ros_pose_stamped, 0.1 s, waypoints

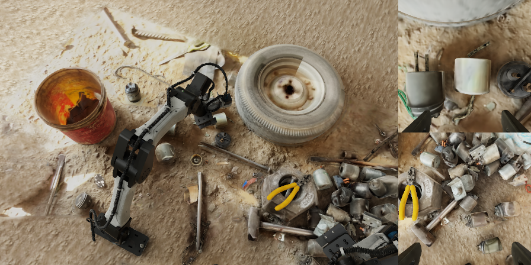R 217 -386 327, 41 -23 -88, -48 -87 0, 94. L 517 107 99, 36 -29 -88, -75 -66 -9, 72. Camera 50 -70 1072, 36 17 -92, 43 -90 0
right_pose: {position: {x: 0.2169, y: -0.3856, z: 0.3266}, orientation: {x: 0.939, y: -0.242, z: 0.237, w: 0.063}}
right_gripper: {position: 0.0940}
left_pose: {position: {x: 0.5175, y: 0.1066, z: 0.0988}, orientation: {x: 0.881, y: -0.408, z: 0.233, w: 0.057}}
left_gripper: {position: 0.0724}

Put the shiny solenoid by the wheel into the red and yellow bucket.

right_pose: {position: {x: 0.2171, y: -0.3855, z: 0.3267}, orientation: {x: 0.940, y: -0.237, z: 0.237, w: 0.063}}
left_pose: {position: {x: 0.5278, y: 0.0897, z: 0.0808}, orientation: {x: 0.869, y: -0.423, z: 0.245, w: 0.075}}
left_gripper: {position: 0.0717}
